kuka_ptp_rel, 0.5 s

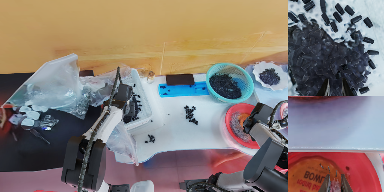R joints -38 95 46 -11 31 43, 229 -518 43, 2 -67 -74, -100 -2 -1, 18. L joints -16 103 67 -33 -4 -10, 386 131 49, 36 -3 -93, -9 -100 0, 21. Camera 48 52 844, 46 -2 -89, -6 -100 -1

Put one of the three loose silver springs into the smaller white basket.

R: PTP_REL {A1 0.00, A2 1.52, A3 -1.36, A4 3.18, A5 0.08, A6 -0.27}
R: GRIP(16.8)
L: GRIP(22.3)
